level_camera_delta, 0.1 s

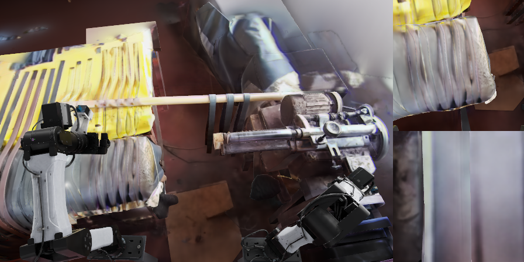R 557 936 284, 42 89 15, 11 12 -99, 52. L -361 660 389, 2 88 48, 100 0 -3, 95. Camera 974, -2 83 55, 100 2 0

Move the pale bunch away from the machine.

R513475508505499491459
